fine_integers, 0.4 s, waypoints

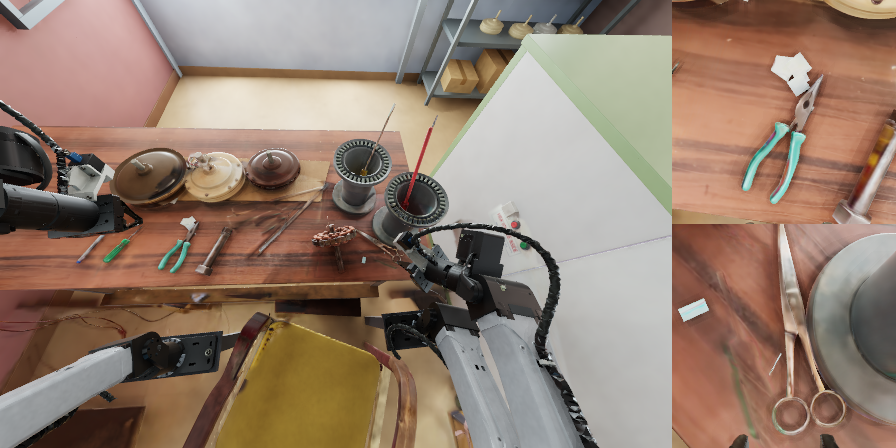R 171 -278 67, 50 33 -80, 69 -72 13, 32. L 273 349 182, 32 3 -95, 9 -100 0, 29. Camera 53 -57 588, 41 -8 -91, -9 -99 5
17143,-27771,6713,-26415,-11297,-9527,3202,27285,34923,18215,-30796,-1431,-5081,2895

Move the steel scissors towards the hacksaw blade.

18369,-27910,6078,-26654,-10948,-9912,1258,27290,34924,18218,-30790,-1436,-5110,2974
